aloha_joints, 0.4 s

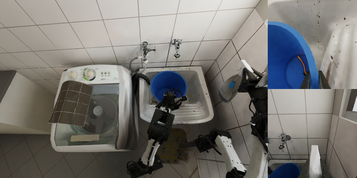R joints -34 38 65 -27 -14 0, 221 -328 729, 94 -34 0, -34 -94 0, 18. L joints -42 127 64 21 27 40, 326 -168 268, 18 -78 -60, -97 -4 -24, 15. Camera 68 187 1217, 45 -6 -89, -32 -94 -10
[-0.736, 2.225, 1.113, 0.372, 0.473, 0.700, 0.16, -0.596, 0.662, 1.134, -0.478, -0.243, 0.005, 0.19]

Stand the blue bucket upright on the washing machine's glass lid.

[-0.746, 2.119, 1.024, 0.398, 0.433, 0.709, 0.00, -0.596, 0.662, 1.134, -0.478, -0.243, 0.005, 0.01]
